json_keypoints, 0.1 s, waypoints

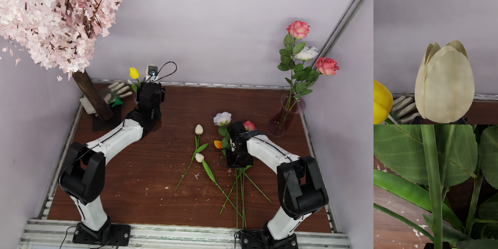R 289 -199 43, 4 0 -100, 7 -100 0, 3. L 526 169 280, 96 22 -18, 18 -96 -20, 28. Camera -91 4 959, 53 1 -85, 4 -100 1
{"right": {"points": [284.0, -199.1, 162.6, 287.9, -187.8, 42.6, 289.6, -210.4, 42.7]}, "left": {"points": [411.1, 142.7, 301.9, 530.6, 145.5, 275.5, 521.8, 192.0, 285.3]}}

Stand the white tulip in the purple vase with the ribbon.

{"right": {"points": [280.8, -212.8, 224.1, 297.2, -204.3, 105.1, 298.2, -224.3, 105.5]}, "left": {"points": [377.6, 133.2, 302.3, 497.3, 136.8, 276.6, 487.8, 184.0, 286.0]}}
